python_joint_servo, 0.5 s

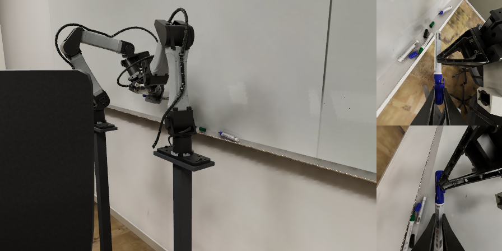R joints 74 94 47 21 24 -67, 195 104 140, 62 67 -41, 42 16 90, 13. L joints -11 62 48 -62 40 35, 173 167 151, 5 -66 -75, -79 -49 37, 17. Camera -624 -1083 330, 63 75 -22, 77 -64 0
right.servo_j([1.285, 1.649, 0.816, 0.372, 0.422, -1.175])
right.gripper.move(0.013)
left.servo_j([-0.196, 1.088, 0.837, -1.082, 0.690, 0.611])
left.gripper.move(0.017)

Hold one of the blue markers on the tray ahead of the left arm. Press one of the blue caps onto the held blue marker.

right.servo_j([1.310, 1.659, 0.856, 0.425, 0.360, -1.179])
right.gripper.move(0.000)
left.servo_j([-0.201, 1.095, 0.879, -1.012, 0.749, 0.615])
left.gripper.move(0.000)
